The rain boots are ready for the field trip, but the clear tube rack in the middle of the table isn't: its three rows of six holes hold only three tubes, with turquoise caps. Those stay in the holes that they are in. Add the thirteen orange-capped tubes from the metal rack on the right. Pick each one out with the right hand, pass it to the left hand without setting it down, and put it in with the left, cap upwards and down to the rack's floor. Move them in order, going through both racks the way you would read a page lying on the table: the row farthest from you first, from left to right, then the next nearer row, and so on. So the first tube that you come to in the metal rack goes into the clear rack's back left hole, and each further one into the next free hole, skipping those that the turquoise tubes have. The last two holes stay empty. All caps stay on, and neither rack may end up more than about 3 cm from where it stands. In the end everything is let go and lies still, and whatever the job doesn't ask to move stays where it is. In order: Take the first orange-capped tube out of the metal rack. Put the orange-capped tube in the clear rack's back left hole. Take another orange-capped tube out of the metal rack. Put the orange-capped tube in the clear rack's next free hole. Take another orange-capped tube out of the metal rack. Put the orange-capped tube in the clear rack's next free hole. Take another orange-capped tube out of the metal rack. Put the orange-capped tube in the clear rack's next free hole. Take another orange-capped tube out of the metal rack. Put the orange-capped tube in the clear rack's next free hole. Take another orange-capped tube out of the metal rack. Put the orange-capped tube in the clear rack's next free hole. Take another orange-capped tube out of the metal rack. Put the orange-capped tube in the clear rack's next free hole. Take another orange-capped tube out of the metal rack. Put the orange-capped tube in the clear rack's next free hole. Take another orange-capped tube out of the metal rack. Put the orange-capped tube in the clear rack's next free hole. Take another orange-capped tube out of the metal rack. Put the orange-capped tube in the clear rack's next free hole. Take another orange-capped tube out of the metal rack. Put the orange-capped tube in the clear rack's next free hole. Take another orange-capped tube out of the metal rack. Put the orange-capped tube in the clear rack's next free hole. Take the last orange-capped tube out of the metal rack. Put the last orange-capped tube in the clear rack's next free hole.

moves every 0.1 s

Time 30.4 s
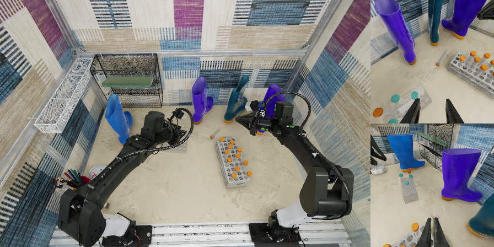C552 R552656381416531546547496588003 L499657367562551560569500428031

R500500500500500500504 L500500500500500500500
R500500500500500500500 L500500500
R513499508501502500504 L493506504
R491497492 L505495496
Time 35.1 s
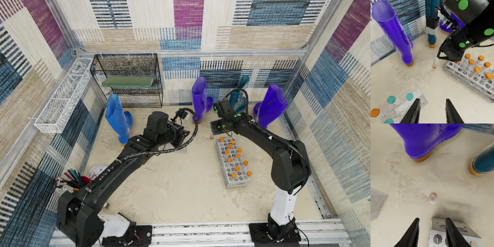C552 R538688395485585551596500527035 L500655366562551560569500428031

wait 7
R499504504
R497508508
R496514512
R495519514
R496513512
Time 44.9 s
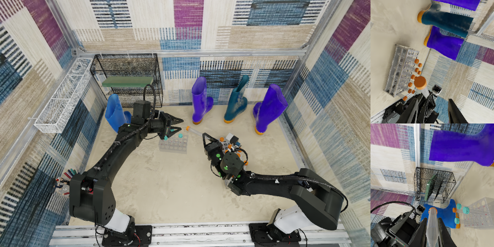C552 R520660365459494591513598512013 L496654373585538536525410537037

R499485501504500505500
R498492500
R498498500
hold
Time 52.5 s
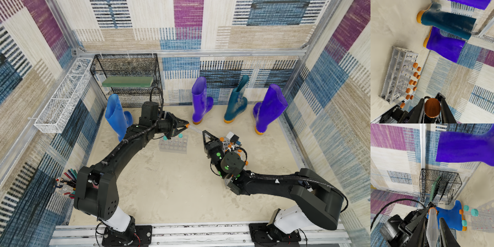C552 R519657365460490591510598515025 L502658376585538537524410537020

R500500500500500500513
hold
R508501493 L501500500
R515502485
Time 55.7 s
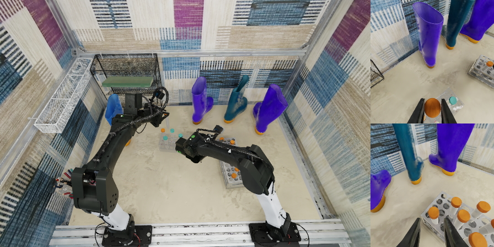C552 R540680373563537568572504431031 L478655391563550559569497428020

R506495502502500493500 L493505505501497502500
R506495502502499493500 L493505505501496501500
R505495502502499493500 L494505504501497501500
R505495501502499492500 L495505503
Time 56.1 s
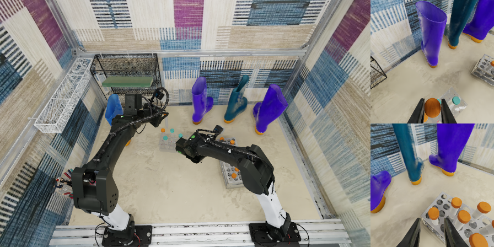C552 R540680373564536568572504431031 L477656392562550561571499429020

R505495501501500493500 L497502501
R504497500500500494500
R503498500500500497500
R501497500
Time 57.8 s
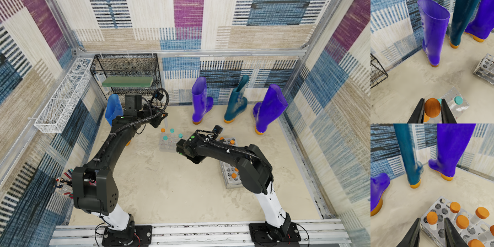C552 R541680374565532569572501431031 L476659392561550562571500430020

R500529502 L500530504504500498500
R500536501 L500529504504500498500
R499534501500500500500 L501520506505500498500
R498535501 L501515506504500498500
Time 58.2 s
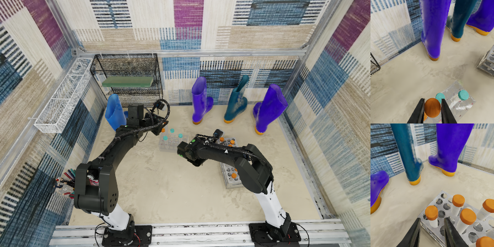C552 R542687374565532569572505431031 L476671392561550562572499430020

R499535501 L502513507504501499500
R500536501497500497500 L502516506
R502530502497500496500 L502521506
R504523504497500496500 L501525505
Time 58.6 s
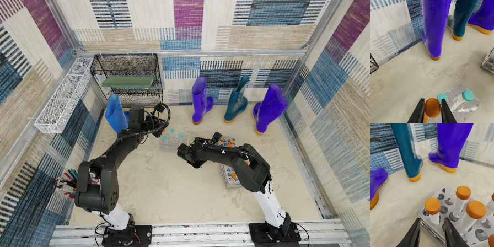C552 R542692375565532569572505431031 L476676392561549563572500430020

R506519505497499496500 L502524504
R507517506497499496500 L502521504
R506514505497499496500 L501517504
R504508505 L501514504
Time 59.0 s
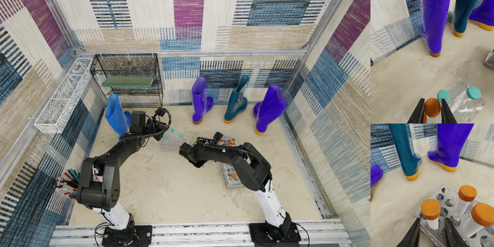C552 R544696376565532568572502430031 L476682392561548563572500430020

R503506503 L501513503500500499500
R503505501 L501512502
R504504501 L501513502
R504502501 L500514502498500500500
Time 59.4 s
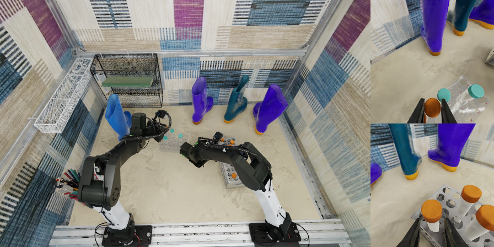C552 R545697377565533568572501431031 L476684392561548563572501430020

R504501501 L501513502
R503499501 L501510502
R502499500 L500508502
L500507501
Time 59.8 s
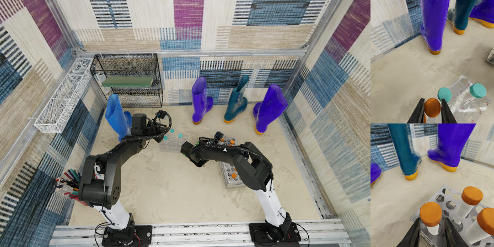C552 R545697378565533568572501431031 L476685392561548563572500430020

L500507501
L501506501
L500504501
hold
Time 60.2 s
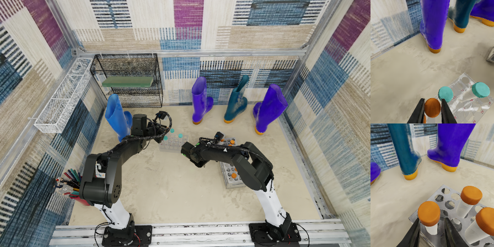C552 R546697377565532568572500431031 L476687393561549562572499430020

hold
hold
hold
hold
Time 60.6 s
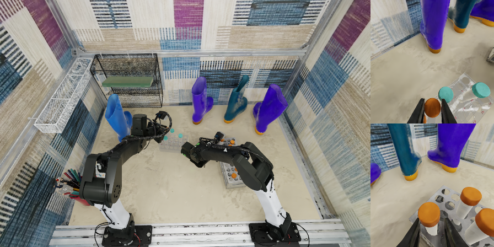C552 R546697377565532569572500431031 L476687393561549562572500430020

hold
R500500500500501500494 L500500500500500499514
R500500500500501500494 L500500500500500499511
R499500500500501500488 L500499499499501500506
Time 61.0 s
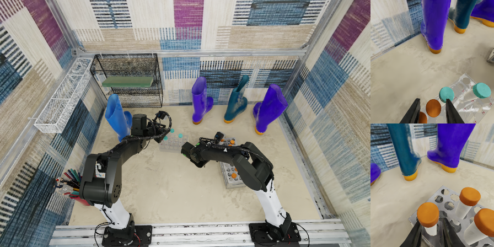C552 R546697377566532569572500431024 L476687393561549563572500430032

R499500501500500500488 L501498498
R499501501500500500488 L501490496
R500502500499500499490 L499482495498501500500
R500493499499500499491 L500468493
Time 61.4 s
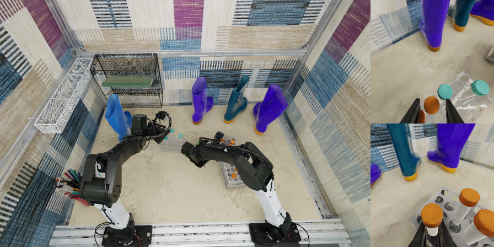C552 R546696377566532568572500431014 L476688392561551561572497430032

R501484498498500498492 L502453492501500500500
R499466499498500499495 L509447485
R498450500499499499504 L515450480
R497432501500492501500 L520460475
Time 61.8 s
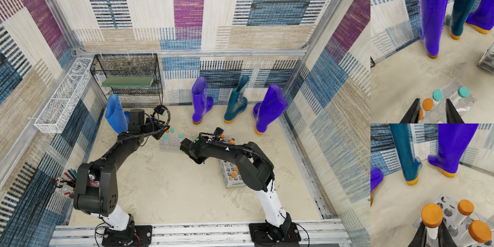C552 R545688378566532568572499431014 L477675389562549562571498430032

R497421501501486502500 L525468473499499501500
R495418500501476502500 L524471472
R490422502501469500500 L522470473500496501500
R480447502499463498500 L521470473500496501500
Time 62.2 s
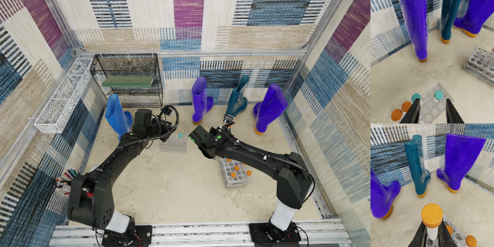C552 R548661375550531581584503446014 L486667380563549561570498429032

R468466505499458498500 L521471473500496501500
R460485504500455498500 L520472473499496502500
R457492501501454499500 L519470474500496502500
R455492499503453501500 L519467474501496501500
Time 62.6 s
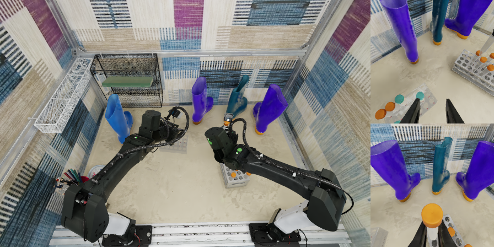C552 R542659373519535592598497481014 L495661372563550560570498429032

R456489496504453503500 L518466474501495501500
R456489493505453505500 L518467473501495501500
R455490490505452505500 L517467474501495501500
R454490488505452505500 L517468474501495501500
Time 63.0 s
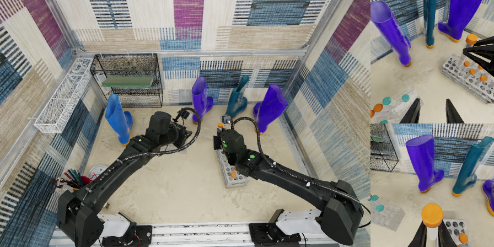C552 R535660372483537591598497519014 L504654363563550559570498428032

R454490485506451505500 L517468474501495501500
R455489482506451505500 L517470479502496500500
R456488479506451506500 L516473484502496500500
R458487477507451506500 L510481493502496500500
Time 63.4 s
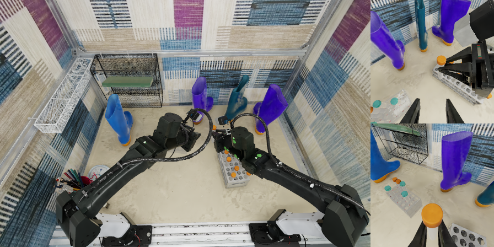C552 R528662370451539578584500554014 L511646357564549559569498428032

R459487476507451506500 L508489500502496500500
R463489478507457506500 L503496503501496501500
R467491481506462505500 L501496502501497501500
R472487486507470505500 L504494504502498500500
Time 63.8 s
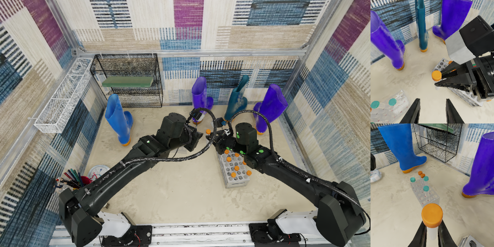C552 R522664366428539557563502578014 L513647357562551560570498429032

R478481490508477506500 L508495507503498500500
R483481492508484506500 L512498511503498500500
R487484493507488505500 L514498514503498499500
R489485496506490505500 L514494514504499498500
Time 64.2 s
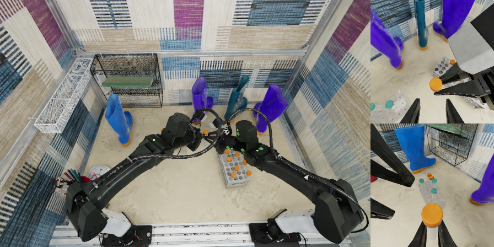C552 R519663364422537550554502584014 L516652360561553559571498429032

R490486497506492505500 L513491513505499497500
R490486498506493505500 L511488511505499497500
R491486498506494504500 L510488510505499498500
R493487499505495504500 L507486507505499498500
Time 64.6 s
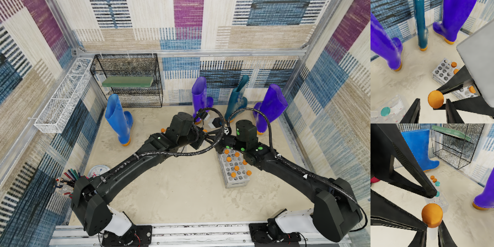C552 R518661364418534547550501587014 L519654363561553559571498429032

R496490500503497503500 L505485505505499498500
R498495500 L503484502504499498500
R499496501 L503486501504499499500
R500498501 L502487501503499499500
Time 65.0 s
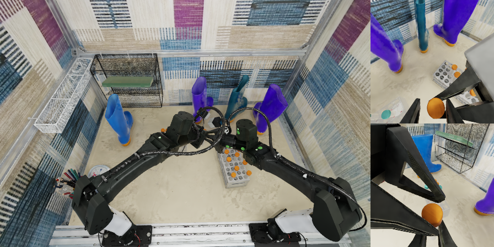C552 R517659363416531545548500588014 L519653364561551560571498430032

L502489501503499499500
L502491500
R501503500 L501494500
R501503500 L500495500
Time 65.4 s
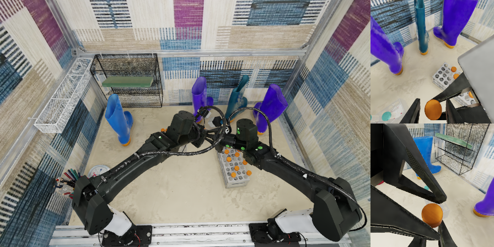C552 R517659364416530546548499588014 L520651364561550561571499430032

R501503500 L500496501
R501503500 L500498500
R501503500
R501503500
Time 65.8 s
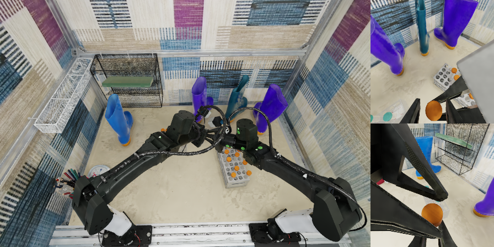C552 R517659364416530546548499588014 L520650364561550562571499430032

R501503500
R501503500 L500502499
R501502500 L500504498
L500504498
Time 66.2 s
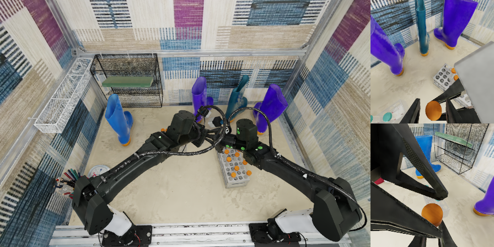C552 R517659364417531546548500588014 L520650364561549562571499430032

L500504498
L499505498
L498506498
L498506498
L498506498
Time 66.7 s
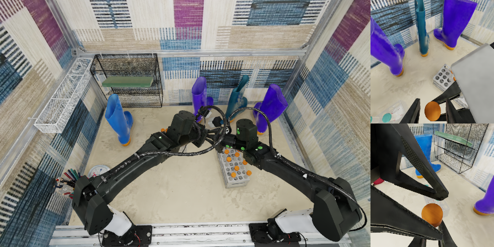C552 R517659364417531546548500588014 L520651364561549562571499430032

L498505498
L499501499
hold
L499497499
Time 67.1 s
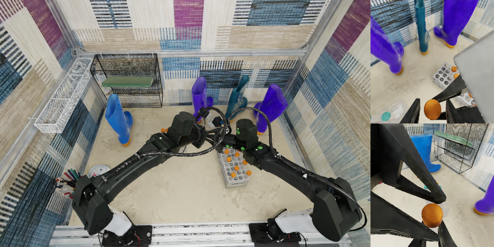C552 R517659364417531546548500588014 L520652364561550561571499430032

L499497499
L499498499
hold
hold
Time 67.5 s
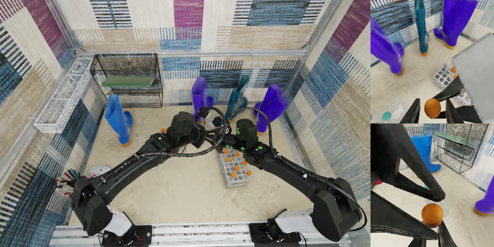C552 R517659364417531546548500588014 L520651363561549562571499430032

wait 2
L500500501500500500494
L500500501500500500494
L500500500500500500488
L500500500500500500488
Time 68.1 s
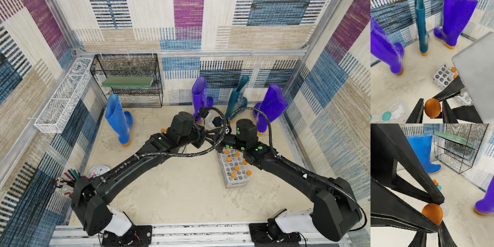C552 R517659364417531546548500588014 L520651363561549562571499430021

L500500500500500500488
L500500501500500500489
L500500501500500500494
L500500501500500500494
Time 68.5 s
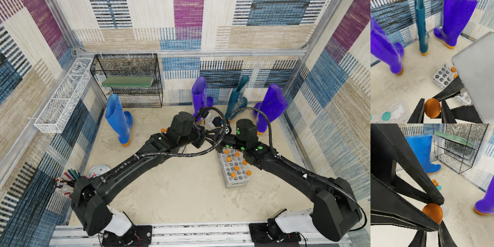C552 R517659364417531546548500588014 L520651363561549562571499430020

L500500501500500500494
L500500500500500500504
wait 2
R500500500501500500514
R501500500501500500513
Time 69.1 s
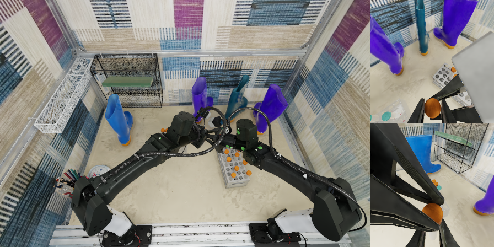C552 R517659364417531546548500588022 L520651363561549562571499430020

R509501496500500499509 L493500505
R517501492 L485501509
R533507492498499495500 L474502518
R544513492495497490500 L463503525
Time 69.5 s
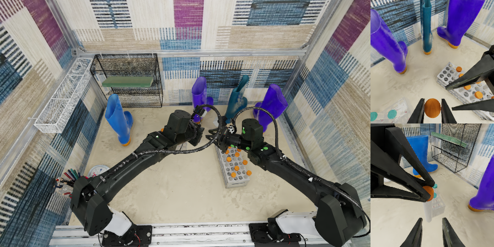C552 R524658364419532549551499586026 L514652368559550563573498432020

R551524502490495483500 L458503532
R552532508486493478500 L458504534501504500500
R551535511485491475500 L460506535501506500500
R551545509482490474500 L463509537500507500500
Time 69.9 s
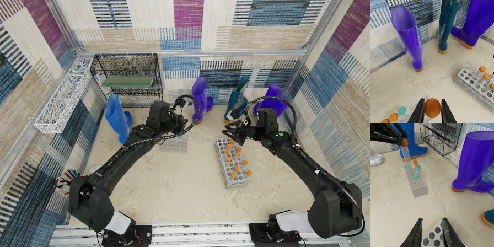C552 R543662373428551547553495585026 L497654381557550565576498435020

R543550499482490477500 L471508533500508500500
R535547492483490482500 L477504528501508500500
R522537486487491487500 L488500518501508500500
R514527488491492491500 L494499512501508500500
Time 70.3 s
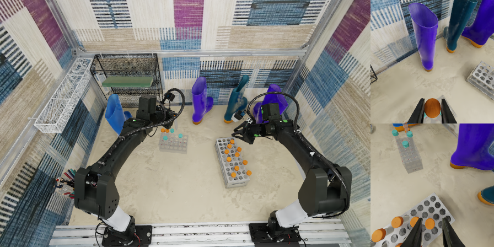C552 R555674375436568536548498588026 L488656390558550564575498434020

R507518490494494495500 L499500505500507500500
R503512492496496497500 L501502501499505500500
R500508494496497498500 L502503500499504500500
R499507494496498499500 L502503500499503501500
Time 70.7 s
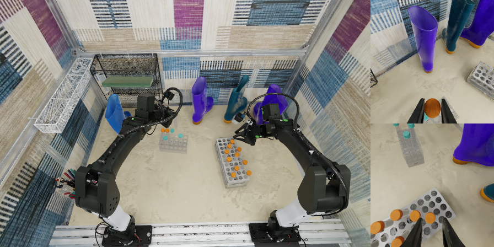C552 R556676374438571534545498589026 L488655391560549563573498432020

R499506495496498499500 L501504500499503501500
R499506495496498500500 L501504500499503501500
R499505496497498500500 L501503500
R499504497 L500503501
